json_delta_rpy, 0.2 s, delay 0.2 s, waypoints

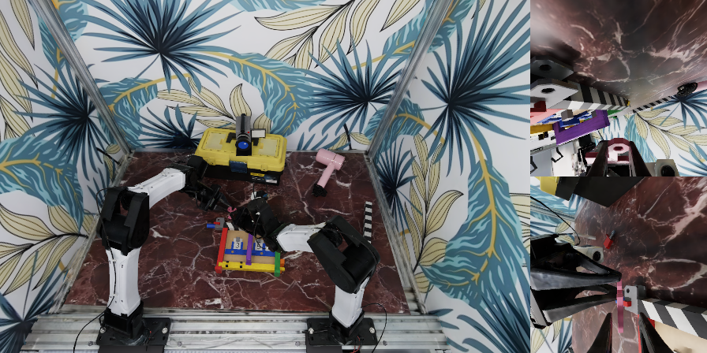R 345 30 91, 54 66 -52, -3 -61 -79, 21. L 381 60 86, -13 -73 -68, 84 -44 32, 17. Camera -109 -63 898, 62 -1 -79, 0 -100 2

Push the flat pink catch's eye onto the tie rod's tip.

{"right": {"position": {"x": 3.9, "y": 7.9, "z": 0.9}, "rotation": {"roll": 0.1, "pitch": -0.4, "yaw": 0.8}, "grip": 0.24}, "left": {"position": {"x": 0.2, "y": -0.4, "z": 0.9}, "rotation": {"roll": 0.0, "pitch": 0.0, "yaw": -0.1}, "grip": 0.02}}
